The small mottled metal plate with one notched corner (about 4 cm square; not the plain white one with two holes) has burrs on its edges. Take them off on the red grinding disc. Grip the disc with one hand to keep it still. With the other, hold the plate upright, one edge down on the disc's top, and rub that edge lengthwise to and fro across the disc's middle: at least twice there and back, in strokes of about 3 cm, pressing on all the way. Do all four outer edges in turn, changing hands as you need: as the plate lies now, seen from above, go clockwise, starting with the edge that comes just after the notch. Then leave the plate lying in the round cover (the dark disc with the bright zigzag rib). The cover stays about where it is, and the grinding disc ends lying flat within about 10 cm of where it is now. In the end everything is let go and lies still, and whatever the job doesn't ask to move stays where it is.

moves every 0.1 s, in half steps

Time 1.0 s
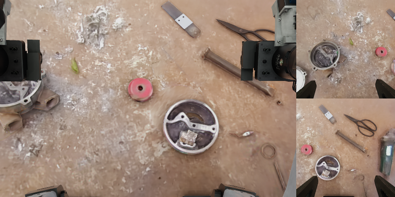C570 R563642320500588548600500500092 L442638319502587549600499497092

R502496498502500500500 L512508499498506502462
R504492496506500500500 L524516497496512504462
R506478492514500501500 L561538491492534508481
R509464488522498501500 L587554487489550511500
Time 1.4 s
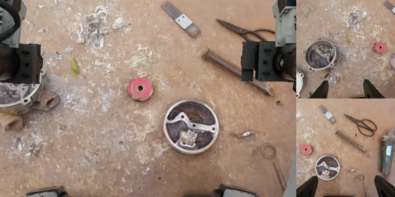C570 R563641320500587549600501499092 L448644319506590543599500486055

R513446483532498500500 L617566481489570517500
R511438479536498500500 L629570477489582521500
R511436479538496500500 L636574474489590523500
R509438480538494502500 L634576474489592525500
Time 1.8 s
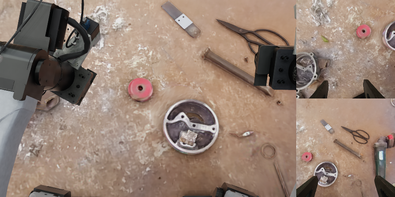C570 R567632317502577564600500497092 L471656315514594530582506443055

R509440482538494502500 L634582475487592525500
R505440482538492502500 L634586475484592527500
R503438482538490500500 L634584474487592525500
R501438482538490500500 L636582474489592523500
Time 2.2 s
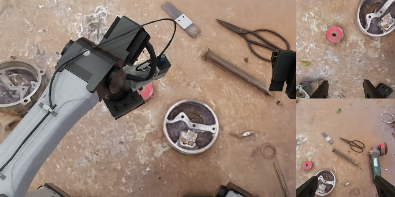C570 R571624313503563578600501495092 L495671310512598513542507409055

R501436484538490500500 L636580470491592524500
R499438484538488500500 L638574472493594522500
R499436484540488500500 L644568476495592516500
R497434484540486500500 L646566476497588510500
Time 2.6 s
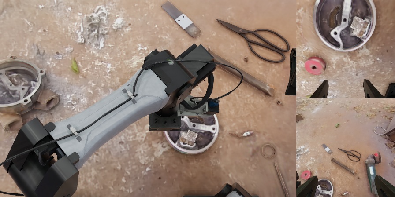C570 R575615310504548588600501494092 L517687303501600500493500400055

R493438484538486500500 L624564475500572506500
R489440487536486500500 L604558474500560504500
R484452491528486500500 L567534486502538500500
R482464493522488499500 L546516495502522496500
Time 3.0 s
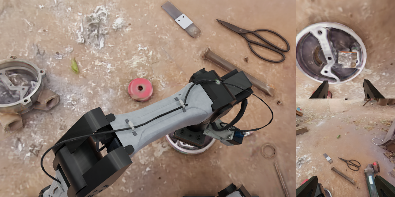C570 R577608308503534594600502496092 L531698298495600497464496407055

R484476495514490499500 L528498504504510494500
R486484497510492499500 L524492507504506494500
R488488497506494498500 L522492505504504494500
R492490498504496498500 L520492505502504494500
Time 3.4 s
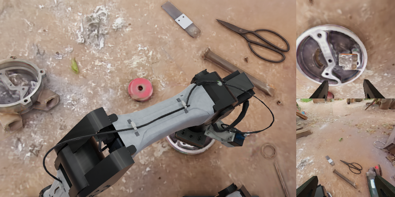C570 R576606308500530595600503499092 L531698298496600498462496408055

R494492498 L520492503502502494500
R492490496 L520492503502502494500
R494492498 L516494503
R496494498 L510498501
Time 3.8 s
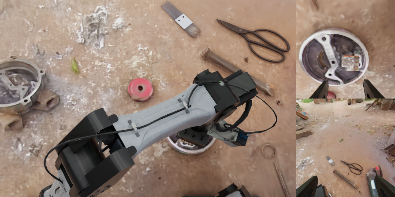C570 R575606308499529596600503500092 L533698299498600499461498408055

R496494498 L504500500
R498496498
hold
hold
L504514492500500500495
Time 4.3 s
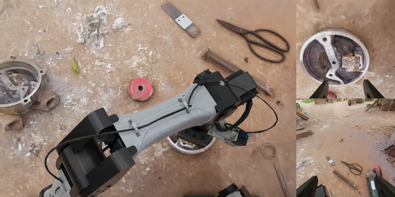C570 R575606308499529596600502501092 L534698299498600499461499408054

L509526486500498500495
L503542482
L491554479496496506500
L479554483493494510500
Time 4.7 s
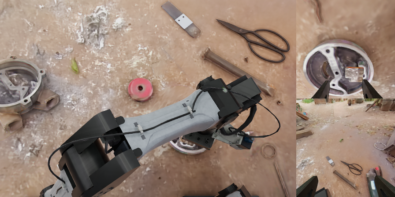C570 R575606308499529596600502500092 L538702298502600501459502409051

L477546485493494510500
L479530487496494508500
L481522487496494508500
L481518489496494508500
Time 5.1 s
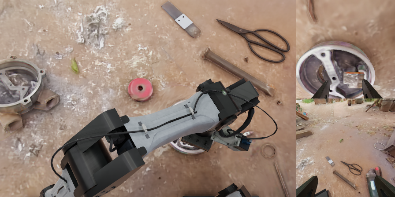C570 R575605308499529596600502500092 L537704298501600501460501408051

L481516489496494508500
L481516489496496506500
L481516489496496506500
L482512491496496506500
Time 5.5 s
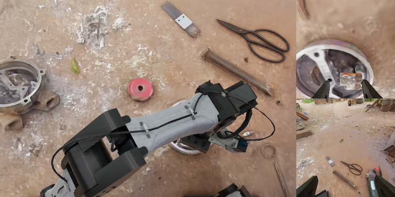C570 R575605308499529596600502500092 L536706297499600500461499408051

L492504496
L496502498
L496502498
L496502498
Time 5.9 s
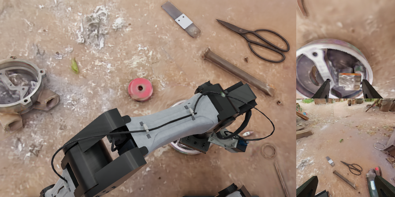C570 R575605308499529596600502500092 L535706297498600499462498408051

L496500498
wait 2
L500506500
L498510500
L496514500
L500516502
L502512502
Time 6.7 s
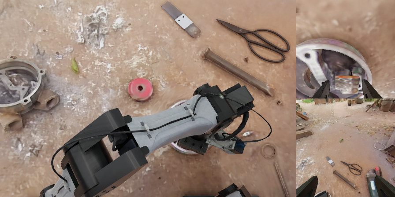C570 R575605308499529596600502500092 L534708296497600498462498408051

L502510502500500502500
L502508502
L502508502
L502508502500500502460
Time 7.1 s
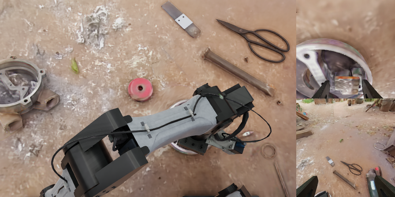C570 R575605308499529596600502500092 L534708296497600498462497408043

L502508502500500502460
L504506502500500500465
L502508504502500500465
L502508504500500500465
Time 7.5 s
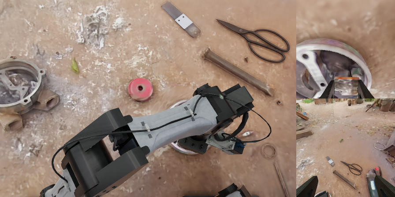C570 R575605308499529596600502500092 L534708296497600498462497408036

L502506504
L502508502
L502508502
L502506504
L502506504
L502508502
L504508502
L502506502
L502506504
L502508504
L502508504
L502508502
L502506502
R496508502502498500460 L502496502
R490516503502494500460 L502484504
R475542509502488502462 L504462506502498498490
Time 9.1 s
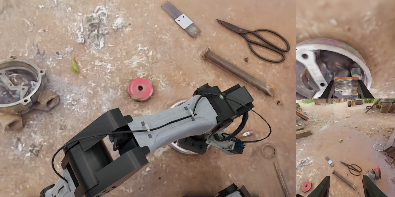C570 R574605307499527596600499501049 L533708295496600497462496408036

R465568516500480506481 L508438508502496494490
R451592519499472510490 L515422523509480476490
R447604521499468512500 L518410537516462459490
R439608521501466512500 L507404550516432435490
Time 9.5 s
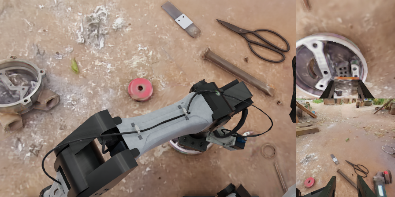C570 R567618310487526596599499513034 L534702297505600500472501404036

R435608518501466512500 L491408558511408420490
R433610516501466514500 L479416555495392412490
R435610516499466516500 L477424549481388407490
R435612514499466518500 L479428545466390400490
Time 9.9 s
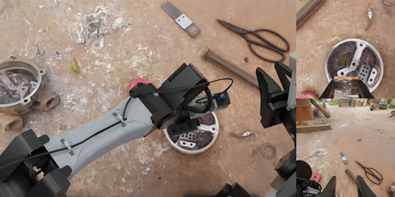C570 R557634313470522593595498531034 L532692309548585519528506404036

R433614512497466518500 L479428545458394395490
R433616510497468518500 L478430543448400391490
R433616508495468516500 L478432541444408387490
R432618506495468516500 L476438543441418382490
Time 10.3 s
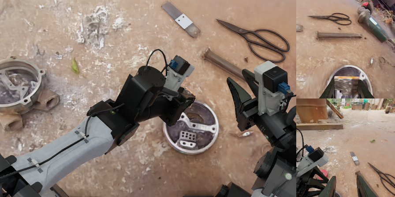C570 R548650315454518587588499547034 L529682318576550541562462431036

R432618506493468516500 L473442545441426380490
R431612508491470516500 L474452543444440391490
R433608512489472515500 L473468545447452403490
R443594517487480515500 L476492541456464431490
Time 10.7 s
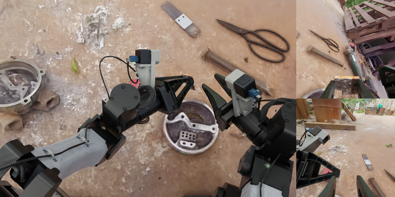C570 R537663318438513578578497562034 L527673324581512557541419458036

R453582519483490513500 L476498535467472454490
R469560514481498511500 L480492527481480473490
R483546511483504509500 L485488521493486486490
R494534504488506505500 L487490517498490492490
